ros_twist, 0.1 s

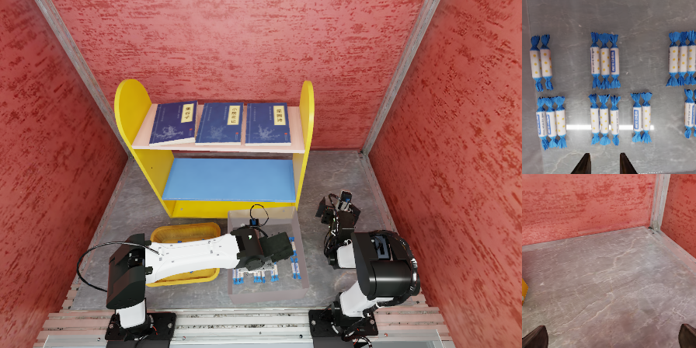R 372 -344 115, 95 -21 -23, -23 -97 -5, 93. L 164 -49 116, 33 -4 -94, 4 -100 6, 21. Camera -118 -62 887, 63 0 -77, -1 -100 -1

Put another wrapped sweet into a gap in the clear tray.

right_twist: {linear: {x: 0.000, y: 0.000, z: 0.000}, angular: {x: 0.00, y: 0.00, z: 0.00}}
right_gripper: {position: 0.093}
left_twist: {linear: {x: 0.041, y: 0.135, z: 0.082}, angular: {x: 0.01, y: -0.01, z: -0.13}}
left_gripper: {position: 0.021}
